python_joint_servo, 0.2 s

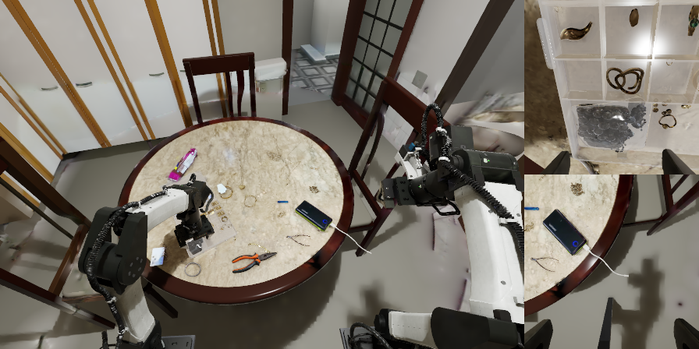R joints -13 76 97 -85 -7 -11, 269 -351 310, 46 2 -89, 0 -100 -2, 94. L joints -15 108 73 -58 -4 -44, 313 236 41, -4 8 -100, 48 -87 -9, 70. Camera -96 6 799, 69 -1 -72, -4 -100 -2
right.servo_j([-0.226, 1.326, 1.696, -1.475, -0.122, -0.195])
right.gripper.move(0.094)
left.servo_j([-0.269, 1.888, 1.271, -1.018, -0.062, -0.775])
left.gripper.move(0.070)

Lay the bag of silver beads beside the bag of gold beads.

left.servo_j([-0.269, 1.917, 1.247, -0.966, -0.059, -0.764])
